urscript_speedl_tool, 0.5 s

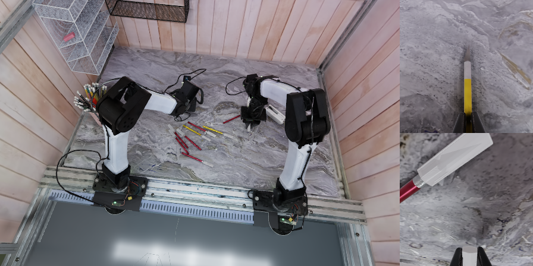R 237 824 479, -1 99 -13, 99 0 -10, 11. L -42 829 614, 8 73 68, 99 1 -13, 6. Camera 850, 2 88 47, 100 -2 0

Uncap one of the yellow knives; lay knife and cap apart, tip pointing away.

speedl(in_tool([0.001, 0.001, 0.007, 0.00, 0.00, 0.00]), a=5) # right
rq_move(255) # right
speedl(in_tool([-0.004, 0.000, 0.005, 0.00, 0.00, 0.00]), a=5) # left
rq_move(255) # left
